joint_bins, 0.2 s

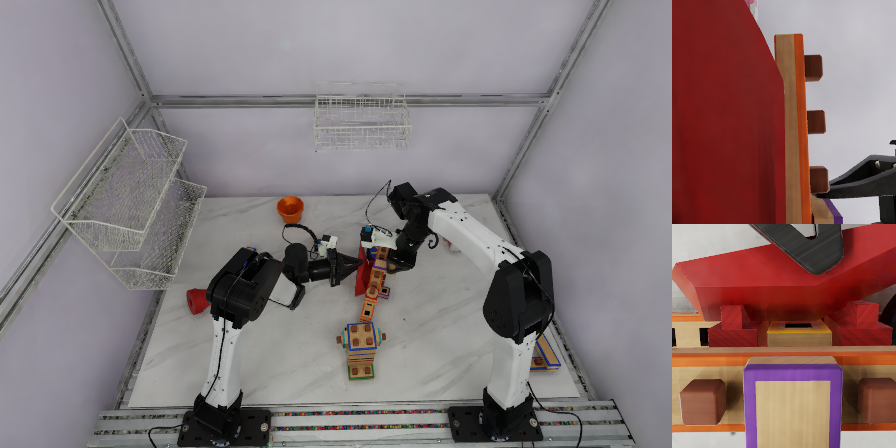R joints 25 113 103 -74 -14 -46, 346 -98 145, -2 26 -97, 95 -30 -10, 31. L joints -24 126 53 70 54 -91, 379 -15 111, 21 -98 -4, 7 -2 100, 3. Camera -127 62 878, 65 -1 -76, -2 -100 0

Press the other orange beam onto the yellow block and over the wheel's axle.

128 128 128 129 128 128 0 128 128 128 128 128 128 0
